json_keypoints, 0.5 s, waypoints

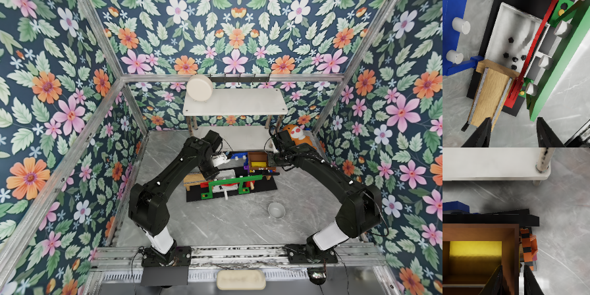R 374 -181 181, 48 5 -88, 2 -100 -5, 23. L 302 124 193, 16 -11 -98, -87 -49 -9, 49. Camera -125 84 908, 63 -1 -78, -2 -100 0
{"right": {"points": [316.9, -186.7, 285.7, 374.0, -159.2, 181.6, 374.9, -201.9, 179.6]}, "left": {"points": [283.0, 137.7, 310.8, 272.4, 107.7, 190.1, 332.0, 141.1, 196.0]}}

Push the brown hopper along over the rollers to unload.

{"right": {"points": [316.3, -188.6, 287.0, 374.0, -172.2, 182.6, 374.4, -192.2, 181.5]}, "left": {"points": [283.0, 137.7, 310.8, 271.9, 107.4, 190.0, 332.6, 141.4, 196.1]}}
